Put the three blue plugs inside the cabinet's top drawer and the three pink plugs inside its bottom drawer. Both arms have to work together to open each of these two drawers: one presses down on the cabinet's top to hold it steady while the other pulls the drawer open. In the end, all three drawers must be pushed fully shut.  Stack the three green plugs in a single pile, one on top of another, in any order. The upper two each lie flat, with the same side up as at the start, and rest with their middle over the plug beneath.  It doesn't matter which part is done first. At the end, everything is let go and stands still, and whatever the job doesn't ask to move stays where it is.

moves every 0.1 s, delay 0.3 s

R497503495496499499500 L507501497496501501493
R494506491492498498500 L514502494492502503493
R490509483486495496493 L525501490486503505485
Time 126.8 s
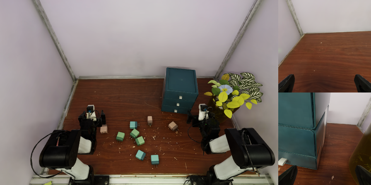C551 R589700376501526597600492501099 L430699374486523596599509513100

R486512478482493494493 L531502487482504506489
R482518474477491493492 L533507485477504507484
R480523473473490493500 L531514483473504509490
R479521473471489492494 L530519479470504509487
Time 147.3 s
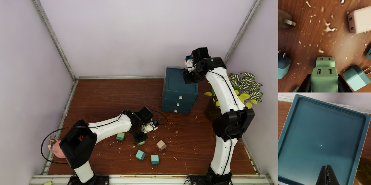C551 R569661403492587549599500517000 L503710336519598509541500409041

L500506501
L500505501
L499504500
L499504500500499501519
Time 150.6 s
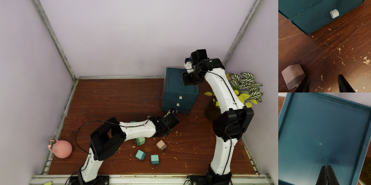C551 R569665401493589545599500517000 L540710360521575563583520448046

R501516493496500499500 L527487524516484485500
R501519492496500499500 L523485523516484484500
R501519492496500499500 L523484523516485485500
R502521490495500499500 L520486520515486485500
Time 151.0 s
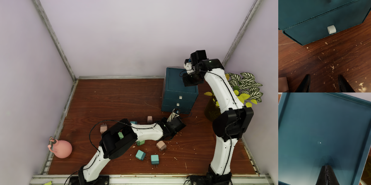C551 R569666401493589545599500517000 L547713364519566573590518460046

R502523489494500499500 L517486518514487486500
R502525488493500499500 L515484517513488486500
R502526487492500498500 L514484516512489488500
R502527487491500498500 L511483513510491489500
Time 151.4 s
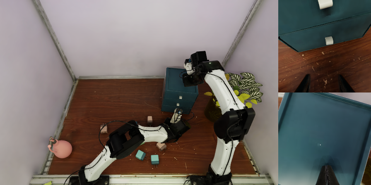C551 R569666402492587548599500517000 L553714368517555582595512472046

R502528486491500498500 L510484513510492490500
R502531485490500498500 L509485511509492490500
R502533484490500498500 L510487512510492490500
R502534483489499498500 L510488511509492491500
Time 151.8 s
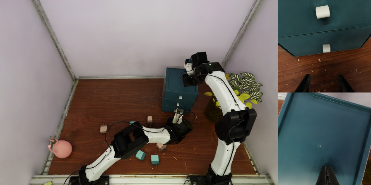C551 R569666403492586551599500516000 L556714371516548586597508478046

R502534483488499498500 L507488509507494492500
R502534483487500498500 L505487507506495494500
R502534483487500498500 L503486506505496495500
R502534482487500498500 L503486506504496495500
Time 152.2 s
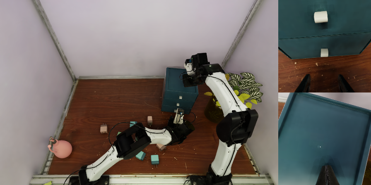C551 R569666403491584553599500516000 L558714372514543589598504482046

R502534482487500498500 L503488505504497496500
R503534481486499497500 L503488505503497496500
R503534481486499497500 L502490504503497496500
R503534481486500498500 L501494503502498498500
